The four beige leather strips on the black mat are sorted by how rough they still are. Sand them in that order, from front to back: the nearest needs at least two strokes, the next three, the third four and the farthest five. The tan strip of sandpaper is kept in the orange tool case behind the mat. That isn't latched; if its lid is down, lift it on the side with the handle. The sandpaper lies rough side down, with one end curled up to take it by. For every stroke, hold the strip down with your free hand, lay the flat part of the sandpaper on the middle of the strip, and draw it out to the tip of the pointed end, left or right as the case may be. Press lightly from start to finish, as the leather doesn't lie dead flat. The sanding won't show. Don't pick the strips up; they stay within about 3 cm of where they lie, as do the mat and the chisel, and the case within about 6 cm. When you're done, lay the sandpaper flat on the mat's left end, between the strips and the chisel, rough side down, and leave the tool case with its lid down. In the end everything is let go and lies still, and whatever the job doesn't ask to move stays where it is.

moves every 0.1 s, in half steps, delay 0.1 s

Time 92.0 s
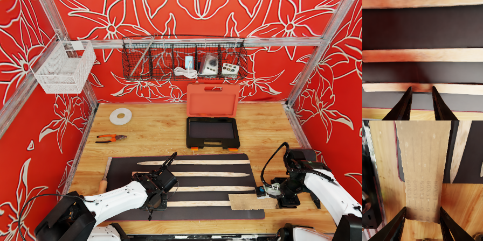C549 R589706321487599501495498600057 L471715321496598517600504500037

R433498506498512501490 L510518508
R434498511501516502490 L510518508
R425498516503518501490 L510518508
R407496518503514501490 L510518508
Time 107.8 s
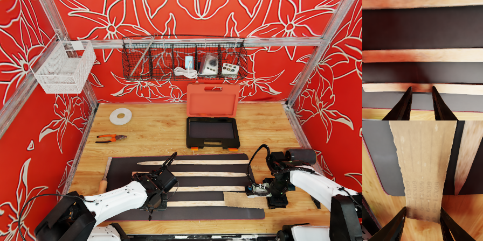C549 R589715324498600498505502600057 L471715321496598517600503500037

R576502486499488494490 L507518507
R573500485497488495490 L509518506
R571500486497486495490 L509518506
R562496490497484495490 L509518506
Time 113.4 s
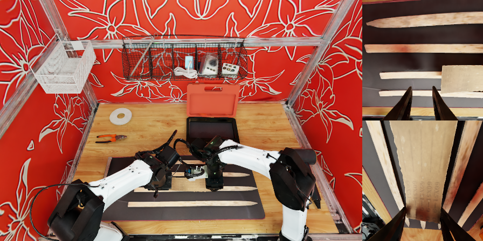C549 R531706338506600496505504600058 L476704336499598518600501500037

R519498486499550498490
R523498484499554498490
R523494484500556500490
R520486487503556501490
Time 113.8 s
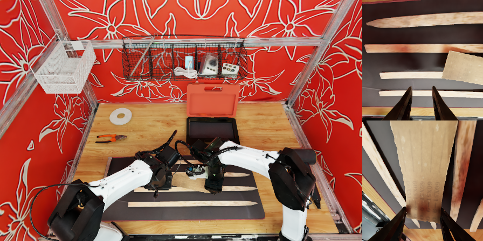C549 R533708335508599492527505596058 L476704336499598518600501500037

R519482493504556502490
R517484494504558502490
R521488492504558502490
R519498493504550502490
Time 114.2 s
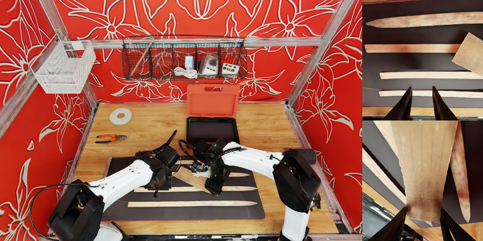C549 R535707333508599490551505586058 L476704336499598518600501500037

R515504498505544504490
R508512505506530506490
R504516507508520505490
R501512509509512506490
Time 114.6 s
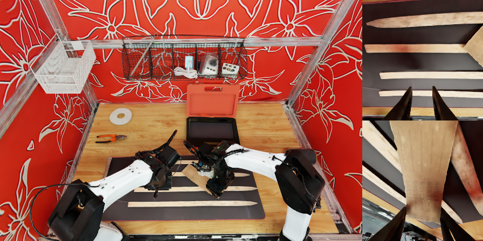C549 R537709331507599488566505575057 L476704336499598518600501500037

R500508512509508506490
R500502512506504506490
R502500511505504504490
R503500508505504504516
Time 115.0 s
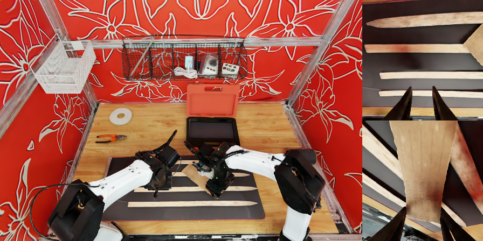C549 R537711331506599489568505573058 L476704336499598518600501500037

R504498507505504504516
R505498508505502504512
R504498507
R501494506
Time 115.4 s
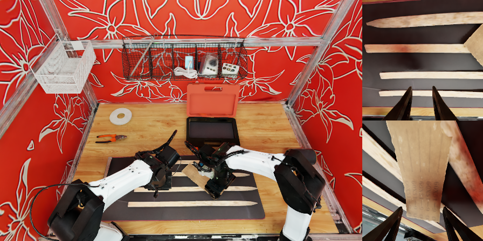C549 R537712332505599489569505572072 L476704336499598518600501500037

R499492503
R501494502
hold
R502498499503500501509
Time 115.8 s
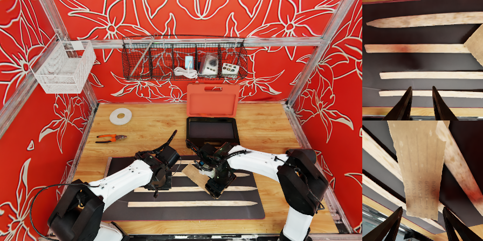C549 R537710332503600491569505572072 L476704336499598518600501500037

R502496499507500503509
R501486502515500509505
R496476505524500516500
R494470509532500520500
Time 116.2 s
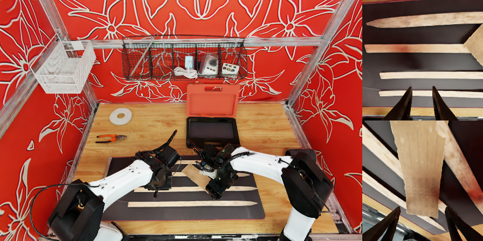C549 R538710331500600494569505572080 L476704336499598518600501500037

R491468512535500523500
R490472514535500523500
R488474515534500521500
R488480515529500517500
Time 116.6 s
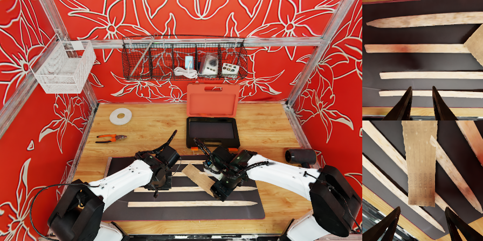C549 R539704331488599509569502573080 L476704336499598518600501500037

R486484516525502513500
R485490514517502508500
R486496511510500505500
R489498509507500503500
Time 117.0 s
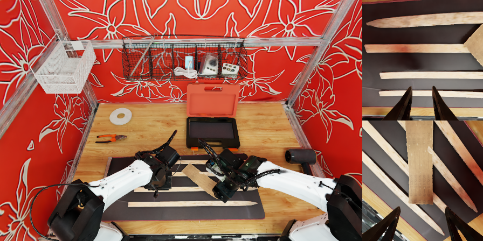C549 R539702332482597518569499572080 L476704336499598518600501500037

R491500508
R492498505
R492498505
R493500504
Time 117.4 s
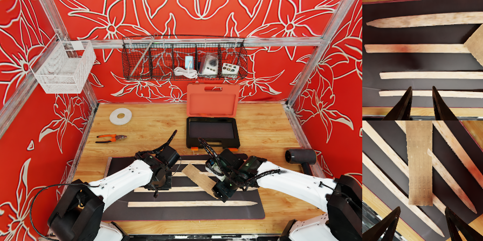C549 R538702332482596519569499572080 L476704336499598518600501500037

R495500503
hold
hold
hold
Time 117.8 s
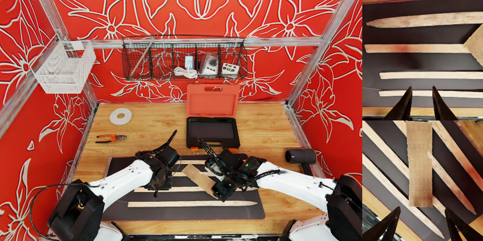C549 R537702333481596521569498572080 L476704336499598518600501500037

hold
R498514501
R496524500499498498500
R496536500
R496540500498496497500
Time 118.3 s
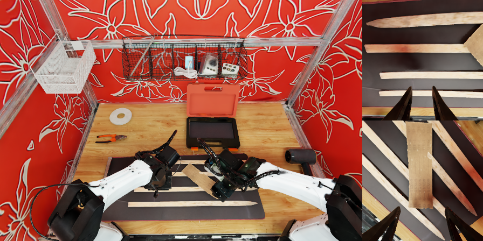C549 R537703333481596521569498573080 L476704336499598518600501500037

R497536502
R495528503
R495524503
R497520502
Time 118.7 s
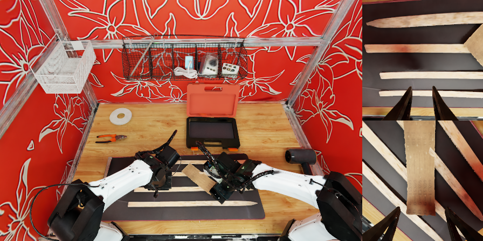C549 R537708333482596520569498573080 L476704336499598518600501500037

R500522500
R500524500
R502522499
R502518499
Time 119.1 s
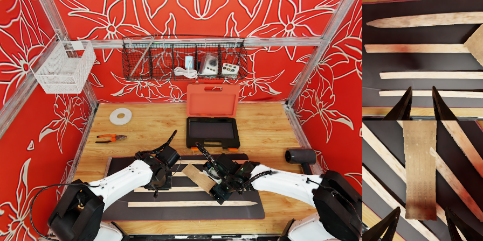C549 R536710333481596521568498573080 L476704336499598518600501500037

R500512500
R500510500
R502510499
R502510496
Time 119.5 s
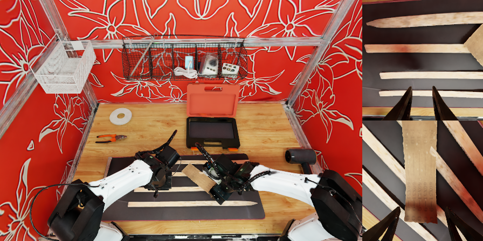C549 R536711333481596521568498573080 L476704336499598518600501500037

R502508496
R503506498
R502502499
hold
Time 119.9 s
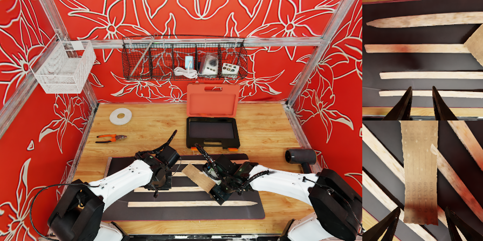C549 R536712333482596520568498573080 L476704336499598518600501500037

hold
hold
R500500500500498500462
R500500500500498500462
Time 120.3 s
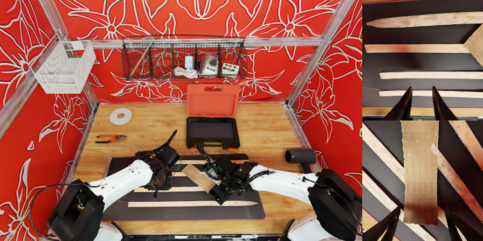C549 R536712333482596520568497574071 L476704336499598518600501500037

R500500500500500500480
R500500500500500500485
R500500500500500500485
R500500500500500500485
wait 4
R500492500
R500484500
R502464499
R502446499500498500490
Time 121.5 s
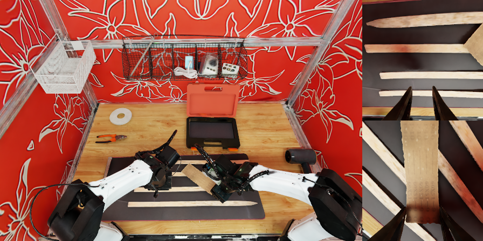C549 R537712333482596520567497574058 L476704336499598518600501500037

R502440496501488502490
R505442492503480505490
R508462490503468505490
R509478488502460503490
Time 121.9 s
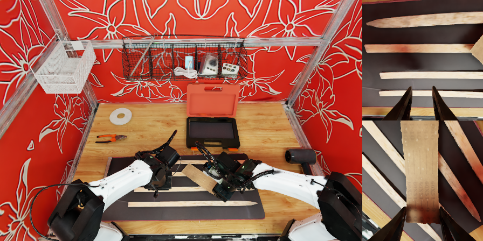C549 R538706332482597519563496578058 L476704336499598518600501500037

R501490497500454504490
R492496503499450503490
R483498511498448504490
R474498519498448504490
